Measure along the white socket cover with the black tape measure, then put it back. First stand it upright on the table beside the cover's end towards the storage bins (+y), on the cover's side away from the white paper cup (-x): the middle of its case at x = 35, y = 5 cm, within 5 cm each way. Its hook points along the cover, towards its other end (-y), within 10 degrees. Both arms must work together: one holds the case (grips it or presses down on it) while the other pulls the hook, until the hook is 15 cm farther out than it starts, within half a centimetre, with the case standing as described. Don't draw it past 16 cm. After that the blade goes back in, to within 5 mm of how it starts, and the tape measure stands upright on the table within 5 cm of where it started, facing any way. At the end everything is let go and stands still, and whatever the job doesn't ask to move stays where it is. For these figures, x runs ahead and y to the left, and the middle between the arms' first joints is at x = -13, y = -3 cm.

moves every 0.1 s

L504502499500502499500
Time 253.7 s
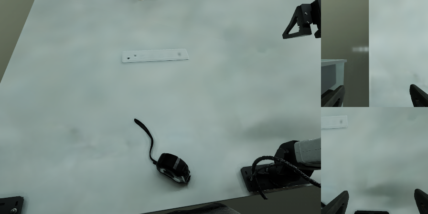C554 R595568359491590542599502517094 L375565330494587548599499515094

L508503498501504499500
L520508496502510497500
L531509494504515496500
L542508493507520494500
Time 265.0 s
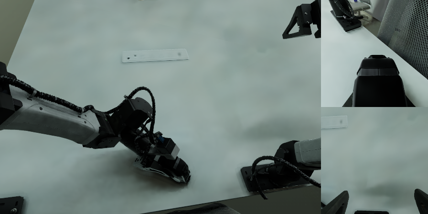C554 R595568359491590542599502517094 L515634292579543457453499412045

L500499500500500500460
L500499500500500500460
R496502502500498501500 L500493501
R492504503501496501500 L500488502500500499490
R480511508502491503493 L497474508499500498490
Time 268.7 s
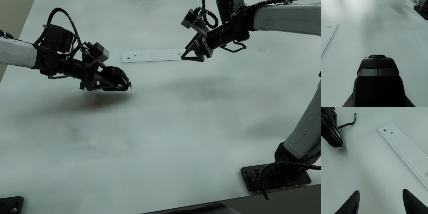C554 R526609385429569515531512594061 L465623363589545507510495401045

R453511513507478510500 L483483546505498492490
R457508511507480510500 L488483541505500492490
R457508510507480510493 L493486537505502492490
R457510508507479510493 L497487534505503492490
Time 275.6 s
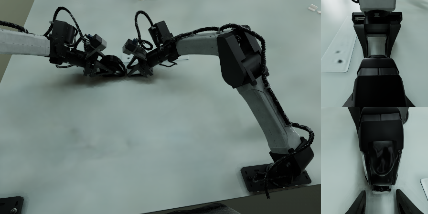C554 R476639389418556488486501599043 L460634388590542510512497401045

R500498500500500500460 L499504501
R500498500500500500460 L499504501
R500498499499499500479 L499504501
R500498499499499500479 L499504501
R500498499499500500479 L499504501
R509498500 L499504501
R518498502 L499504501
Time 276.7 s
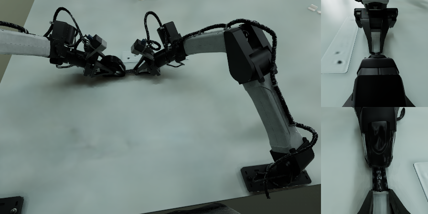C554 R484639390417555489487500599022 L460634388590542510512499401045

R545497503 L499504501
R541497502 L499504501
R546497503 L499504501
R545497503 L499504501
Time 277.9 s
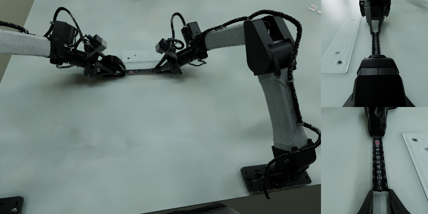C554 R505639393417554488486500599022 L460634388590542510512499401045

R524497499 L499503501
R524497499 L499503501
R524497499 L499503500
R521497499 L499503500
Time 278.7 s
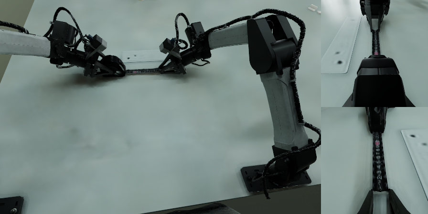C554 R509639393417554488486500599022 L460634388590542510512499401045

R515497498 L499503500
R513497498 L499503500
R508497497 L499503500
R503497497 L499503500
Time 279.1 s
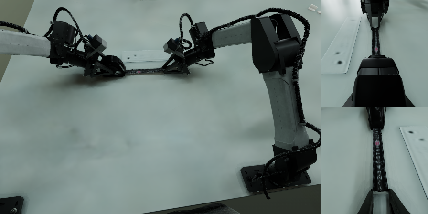C554 R512639394417555488486500599022 L460634388590541510512499401045

R500497496 L499502500
R499498497 L499502500
R498498497 L499503500
R498499497 L499502501
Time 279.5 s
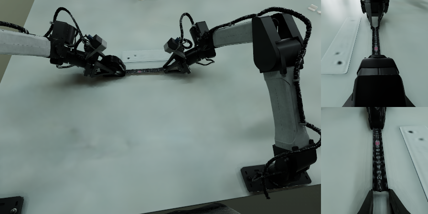C554 R513638394418555488486500599022 L460634388591541510511499401045

R498499497 L499502501
R498499497 L499502501
R498500498 L499503501
R499500498 L499503501
L499502501
R484500497 L499503501
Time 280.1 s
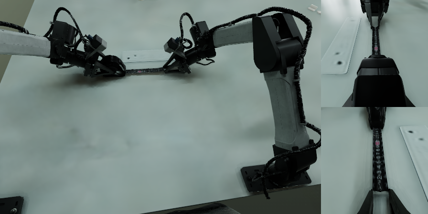C554 R513638394418556488486500599022 L460634388591541510511499401045

R470500495 L499502501
R466500495 L499503501
R454500494 L499503501
R447501494 L499502501
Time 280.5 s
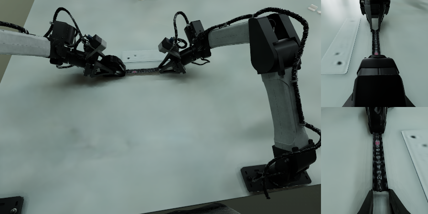C554 R507637392419557489486500599022 L460634388591540509511499401045

R451502495 L499503501
R448504495 L500503501
R447506496499499504490 L500503501
R448508496499499505490 L501503501500498503490
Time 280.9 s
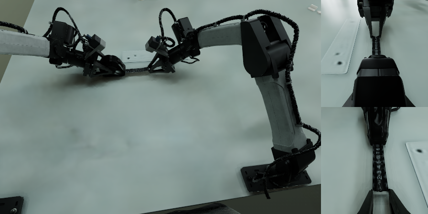C554 R496636391420560490487500599022 L460633387591540509510499401045

R451509496498499505490 L501504501500499503490
R457508496498499506490 L501504501500499503490
R461508496498499506490 L501504501500499503490
R465508497499499506490 L501504501500499503490
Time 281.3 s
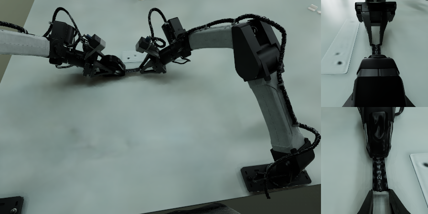C554 R489637390421560489487501599022 L460633387591540509510498401045

R468507497499499506490 L501504501500499503490
R470507497499499506490 L501504501500499503490
R470507497499499506490 L501504501500498503490
R469507498499499506490 L501504501500498503490
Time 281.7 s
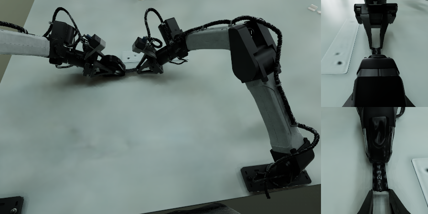C554 R485637390421560490487501599022 L460633387591540509510499401045

R469507497499499505490 L501504501500498503490
R470507497499499505490 L501504501500499503490
R474506498499499506490 L501504501500499503490
R477506498499499506490 L501504501500498503490
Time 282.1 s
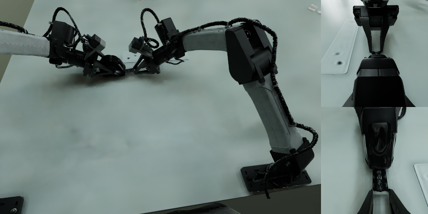C554 R483637389421560489487501599022 L460633387591540509510498401045

R478506499499499506490 L501504501500498503490
R478506498499499506490 L501504501500498503490
R478506499499499506490 L501504501500499503490
R479506499499499506490 L501504501500499503490
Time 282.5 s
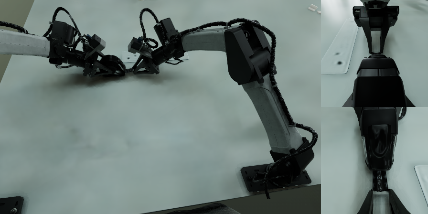C554 R481637389420559489487501599022 L460633387591540509510498401045

R482506499499499505490 L501504501500499503490
R488504500499499505490 L501504501
R494503500499499504490 L500503501
R498502501 L500503501
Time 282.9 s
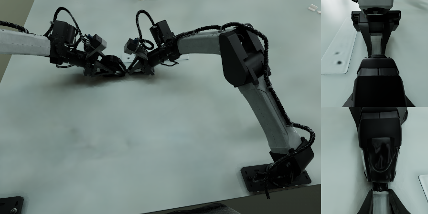C554 R477638389418557488487501599022 L460634388591541509511498401045

L500503501
L499503501
L499502500
L499502500
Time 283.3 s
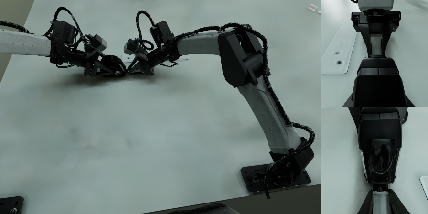C554 R477638389418556488487501599022 L460634388590542509511498401045

L499502500
L499502500
R501500501501500500522 L499502500
R501500500501500500523 L499502500
R501500501501500500519 L499502500
R503503505504501498500 L499502500
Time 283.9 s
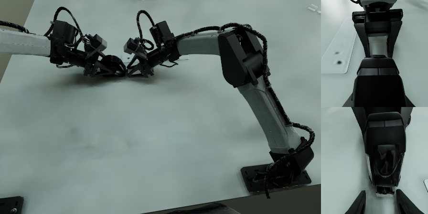C554 R476637387417553485485505599043 L460634388590542509511498401045

R503504506504502497500 L499502500
R503505506504502497500 L499502500
R507502507504502497500 L500497500501499499490
R510499507504502497500 L502491499
R519492506503502498506 L505477497502499496490
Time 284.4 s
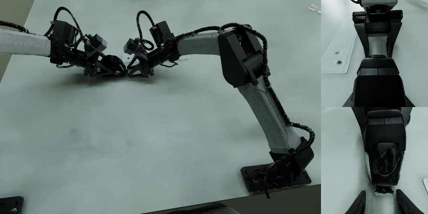C554 R477638387417554485484503599045 L460634388590542510512497401045

R527485505502502498506 L509462495502500493490
R527479506503502498500 L510459494503500493490
R534472509502504498507 L515446489503501491490
R537465508503505499507 L519433484504503488490
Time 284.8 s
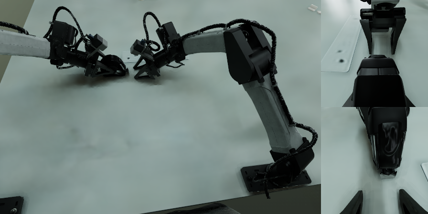C554 R484638387418556486486505599053 L460634388589543514517496402045

R536461506503505499500 L521425481504504486490
R524463507505503501507 L520426484506506486490
R512468507506502502507 L520427487509508486490
R505477503504500501500 L520427490511509486490
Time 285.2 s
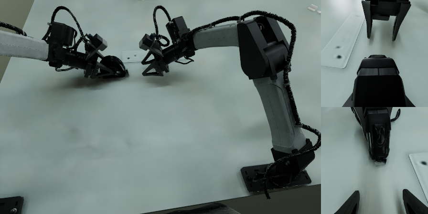C554 R491633389418556489490505599061 L460633386589544516522490403045

R504482501503500501500 L519428490512510486490
R503480502504500501500 L519428490513510486490
R503480502504500501500 L519428490514511486490
R503481502503500501500 L518429492514511486490
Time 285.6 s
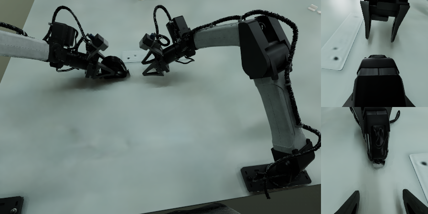C554 R491632388418556489489504599061 L463631385589543515521489403045

R516478503503503500500 L521425484514510486490
R529478503501505499500 L523427475512509486490
R534483503500506499500 L523439470509508487490
R534484505501506499507 L527454464507508489490
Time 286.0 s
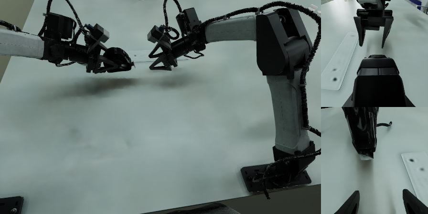C554 R499623389417556494493502600063 L468618379592535515518496402045

R533486502500505499507 L526468461505507491490
R532487500500505498500 L525474459504506493490
R533487500499505498507 L524474461505504494490
R533486500499505498507 L524471465507503494490
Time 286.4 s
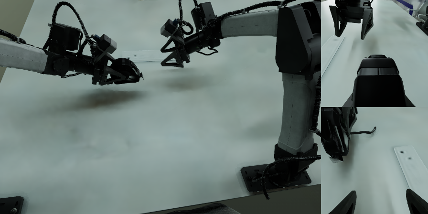C554 R510617390418557499499501600073 L477617364594534510513493401045

R534487500499505498500 L523471467508502494490
R524493499499503498500 L516472480508501494490
R524493498498503499507 L516475480507500495490
R525493497498503499507 L517476478507500495490
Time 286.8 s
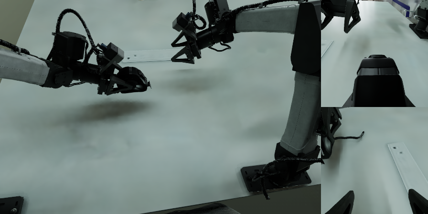C554 R519612390418557503504500600079 L483616354594533509512493401045

R531491497497504499500 L521477470507500495490
R524491498498503499500 L518476478507501495490
R523490498498502499507 L519475478508501495490
R524491495498502499507 L518475478508499494490
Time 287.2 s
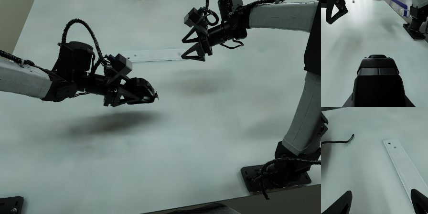C554 R527608391419558507509499600085 L489616343594534507510493401045

R529489495497503499500 L520477473508499494490
R524491496497503500500 L516476481508499494490
R523490496497503500507 L519475480508500494490
R524491495497502500507 L519474480508499494490
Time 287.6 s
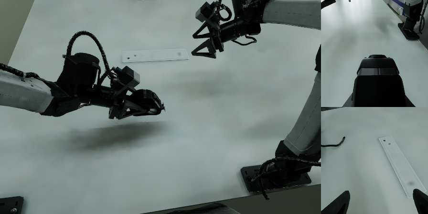C554 R536603391420559512514498599092 L494616333594535506509493401045

R529489495497503500500 L521474475508498493490
R522491496497502501500 L517475482508498493490
R522489495497502501500 L519475480508499493490
R522487495497501502500 L520474481508498493490
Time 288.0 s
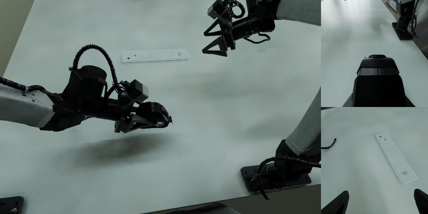C554 R545600391422561515518499598093 L500617322593536505508493401045

R527483496497502502500 L523473476508497492490
R521484498498502502500 L518472485508498492490
R508486499 L519474482507498491490
R498490498500498503500 L520475483507497491490
